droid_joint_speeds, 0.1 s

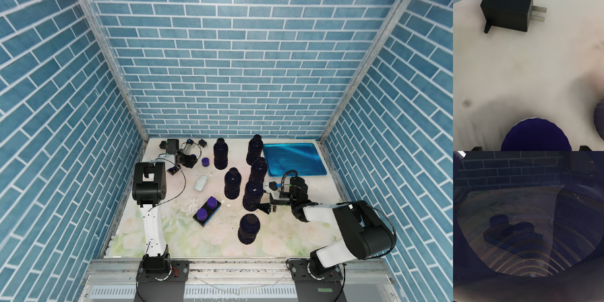R joints 16 88 24 42 -64 -20, 256 -72 131, 14 98 -17, 99 -14 0, 74. L joints 2 128 86 -10 22 24, 551 256 28, 59 -37 -72, -51 -86 2, 68. Camera -115 70 882, 65 -2 -76, -1 -100 2

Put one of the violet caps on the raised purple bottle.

[0.00, 0.00, 0.00, 0.00, 0.00, 0.00, 0.64, -0.01, -0.01, 0.00, 0.00, -0.01, 0.00, 0.27]
